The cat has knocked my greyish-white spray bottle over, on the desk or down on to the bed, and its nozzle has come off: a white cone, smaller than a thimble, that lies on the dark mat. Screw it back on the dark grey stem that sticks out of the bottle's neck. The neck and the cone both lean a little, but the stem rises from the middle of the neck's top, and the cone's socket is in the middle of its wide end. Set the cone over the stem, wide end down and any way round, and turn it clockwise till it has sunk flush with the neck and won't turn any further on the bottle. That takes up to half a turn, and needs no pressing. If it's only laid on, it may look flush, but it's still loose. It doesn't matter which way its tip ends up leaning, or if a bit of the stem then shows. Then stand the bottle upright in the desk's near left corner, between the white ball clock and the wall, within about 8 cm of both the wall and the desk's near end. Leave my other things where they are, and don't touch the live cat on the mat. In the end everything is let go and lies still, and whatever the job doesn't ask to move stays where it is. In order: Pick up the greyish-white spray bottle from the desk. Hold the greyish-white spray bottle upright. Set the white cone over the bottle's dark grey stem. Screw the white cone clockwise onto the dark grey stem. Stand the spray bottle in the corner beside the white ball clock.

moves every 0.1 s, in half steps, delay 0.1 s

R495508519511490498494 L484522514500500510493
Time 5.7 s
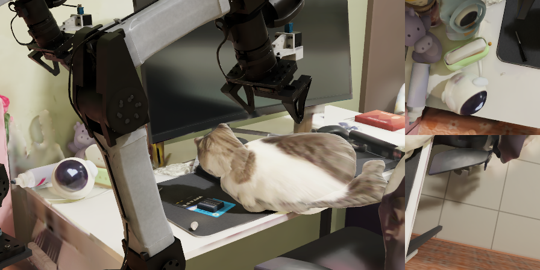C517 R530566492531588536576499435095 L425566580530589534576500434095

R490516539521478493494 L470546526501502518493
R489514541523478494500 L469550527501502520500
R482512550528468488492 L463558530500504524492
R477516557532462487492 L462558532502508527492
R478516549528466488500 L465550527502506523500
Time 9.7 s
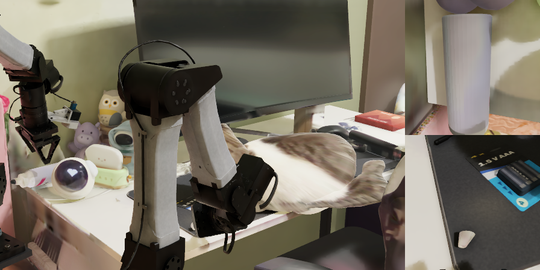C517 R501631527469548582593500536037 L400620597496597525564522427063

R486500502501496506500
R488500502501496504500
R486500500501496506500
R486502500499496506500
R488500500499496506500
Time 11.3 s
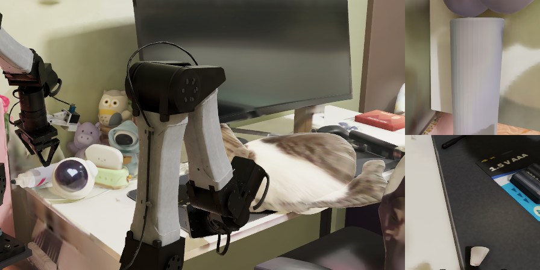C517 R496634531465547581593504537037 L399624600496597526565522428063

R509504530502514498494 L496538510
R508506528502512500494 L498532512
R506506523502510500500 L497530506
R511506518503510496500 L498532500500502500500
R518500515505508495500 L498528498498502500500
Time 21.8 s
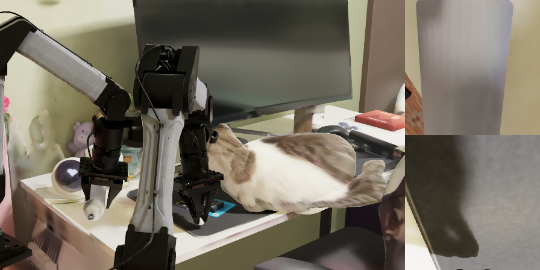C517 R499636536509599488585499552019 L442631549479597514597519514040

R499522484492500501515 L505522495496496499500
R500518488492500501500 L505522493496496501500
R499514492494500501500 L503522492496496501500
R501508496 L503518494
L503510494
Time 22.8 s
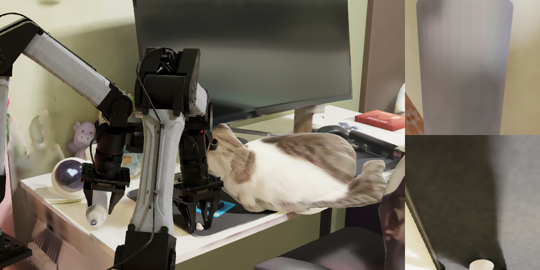C517 R499639534508598483585502552037 L443634549479597512597519515040

R503464507
R503462507510500502500
R504464501514500504500
R502462498515498506500
R506458503523498510500
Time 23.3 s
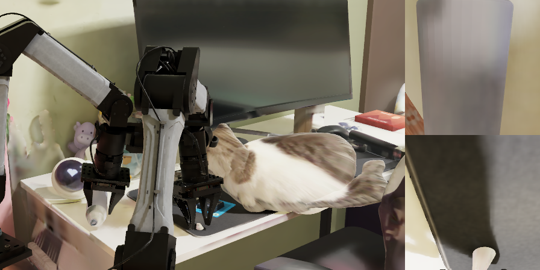C517 R499637533508598483585502552037 L443634549479597512597519515040

R505460507530500515500
R503464507532500517500
R500468512528498513500
R497474520523496510500
R495478521517496507500
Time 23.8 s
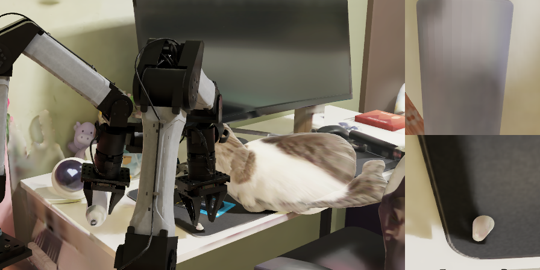C517 R501634531502600492586502552037 L443634549479597512597519515040

R495480517514498504500
R495480515512498504500
R498480514512498504500
R498480512510498502500
R499484508508500501500
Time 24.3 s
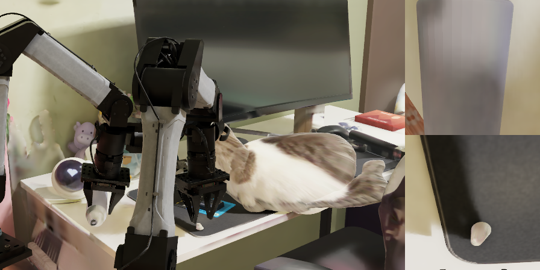C517 R500632532500600496585502553037 L443634549479597512597519515040

R499492504
hold
R500504498
R500504498
R500504498
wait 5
L500502502
L500504502
L500504502500500500532
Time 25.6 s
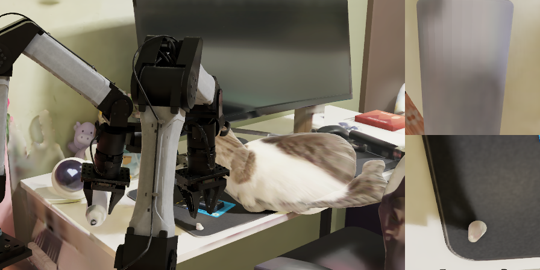C517 R500631533500600499585501553037 L443634549479597511597520515040

L500504502500500500532
L500504502500500498518
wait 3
R499512506 L503486496
R498520512 L503468492498500500500
R497528518 L507452493498500498500
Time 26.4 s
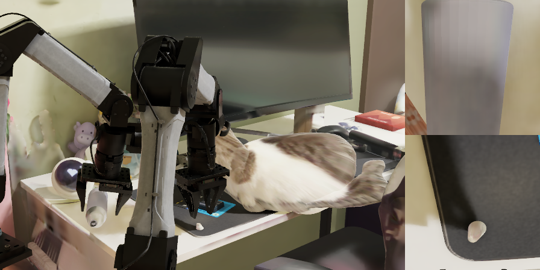C517 R500631534500600499585501553037 L443634549478597511597520515071

R497530520 L511440494497500493500
R497518518 L505452493497500493500
R497510518 L497456491490498486500
R497506516 L491462491485498481500
R498508514 L493464491483498479500
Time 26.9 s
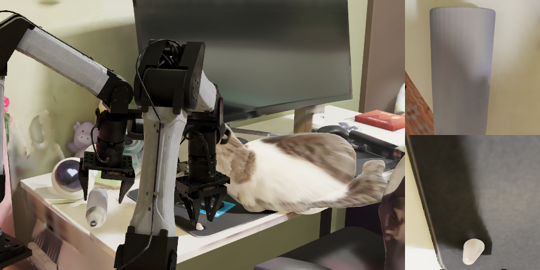C517 R500635535499600498585502553037 L445627549483598511598516515071

R496510512 L491470491483500479500
R496510510 L490478486482502483500
R495510507 L490482484482502483500
R495510505 L494480487484502483500
R495510503 L496484487486502486500
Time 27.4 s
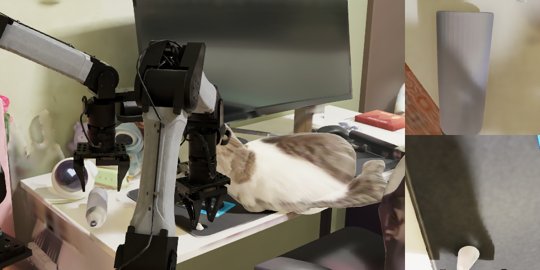C517 R500636536500600499585501553037 L445622550495600504599505517071

R494514501 L498490488489548492500
R494518501 L496496485490594496500
R494516501 L496496487494630499500
R494512501 L496496489494648499500
R494508501 L498496489494656499500
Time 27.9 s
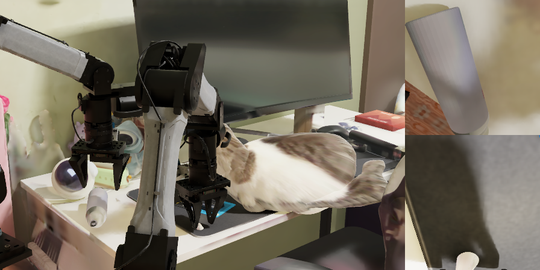C517 R500638536500600500585501553037 L445621549498600501597502476071

R494508501 L497496491494660497500
R494506501 L497496491496662497500
R494506501 L499496492496664497500
R494506501 L499494492496664497500
R494506501 L501494492496666497500
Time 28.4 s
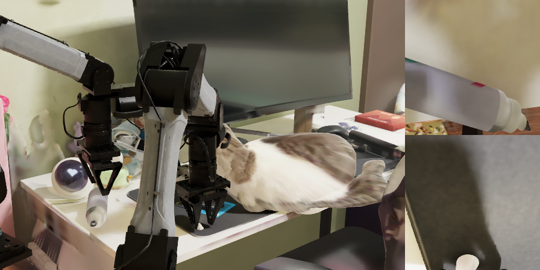C517 R500638536500600499585501552037 L444621549497600501537502407071

R496502501 L501494494496666497500
L501494494497666495500
L501494494496666497500
L503494494497666495500
L503494494497664495500
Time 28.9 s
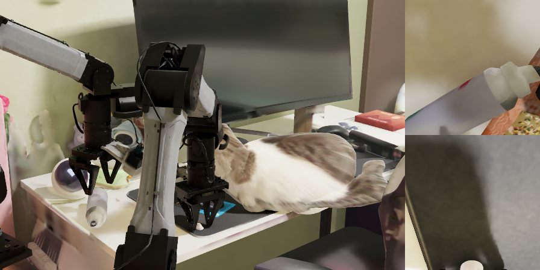C517 R499639536500600499585501553037 L444621548497600502443500418071

L503494494497664495500
L503494494497620495500
L503494494497576495500
L503494492497540495500
L503494492497520493500
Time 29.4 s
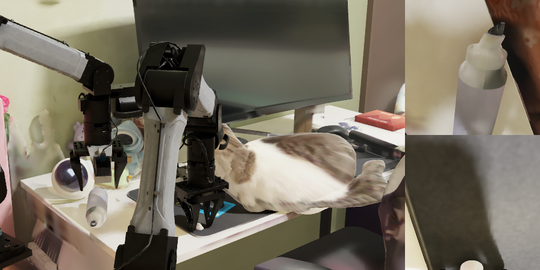C517 R499639536500600499585501553037 L443621548497600502402498478071

L505494493497510493500
L505494493497506493500
L503496492497502495500
L503498492495500495500
L503500492
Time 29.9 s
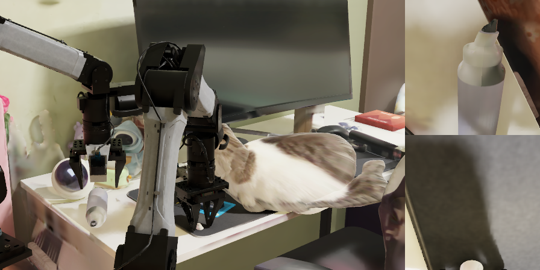C517 R500639536500600499585501553037 L443620548499600502401499485071

L503500494
hold
hold
hold
hold
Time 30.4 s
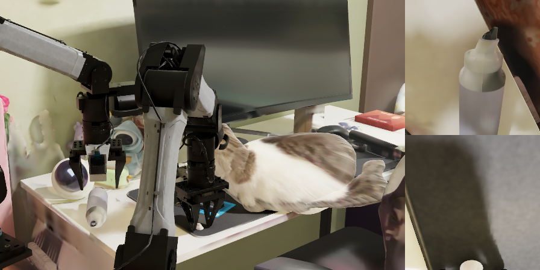C517 R500639536500600499585501553037 L444620547500600500401500485071

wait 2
L499522504
L499542508502502500500
L499540508
L505540507
L507540507
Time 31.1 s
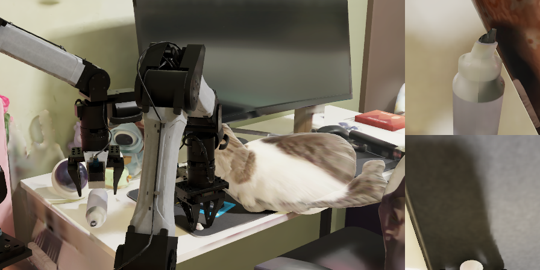C517 R500639536500600499585501553037 L443624548500600500401500485071

L503546507
L501536504
L503530507
L503526505
L500530502
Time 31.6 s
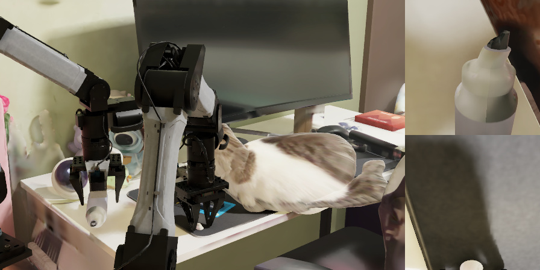C517 R500639536500600499585501553037 L443630548502600501401502485071

L498530502
L500530502
L500530502
L500524502
L498518502
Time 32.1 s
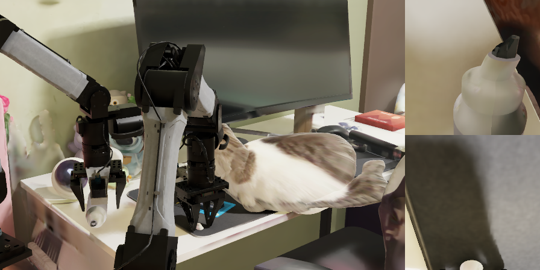C517 R500639536500600499585501553037 L443633548502600501401502485071

L498512502
L496512501
L494512499499502506500
L494512499499502506500
L494510499
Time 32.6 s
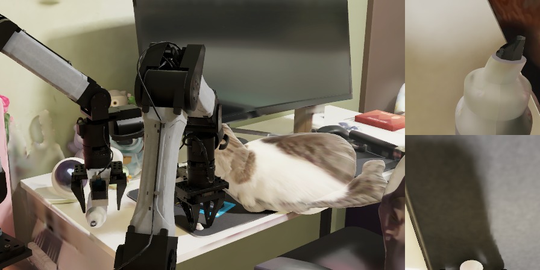C517 R500639536500600499585501553037 L444634548502600501401502485071

L496506501
hold
hold
hold
hold
